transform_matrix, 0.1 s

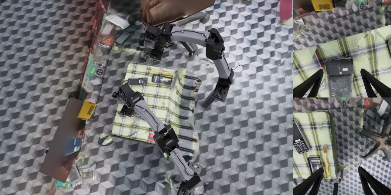R 458 -292 103, 18 3 -98, 17 -99 0, 86. L 477 50 35, 23 -5 -97, -5 -100 4, 92. Camera 249 327 1296, 12 -27 -95, -92 -40 0
right matrix: 0.969 0.166 0.184 0.458 0.163 -0.986 0.033 -0.292 0.187 -0.002 -0.982 0.103; gripper: 0.086
left matrix: 0.972 -0.050 0.228 0.477 -0.041 -0.998 -0.048 0.050 0.230 0.037 -0.973 0.035; gripper: 0.092

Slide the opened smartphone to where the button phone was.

right matrix: 0.969 0.166 0.185 0.458 0.163 -0.986 0.033 -0.292 0.188 -0.002 -0.982 0.103
left matrix: 0.978 -0.032 0.208 0.470 -0.029 -0.999 -0.017 0.056 0.209 0.011 -0.978 0.036
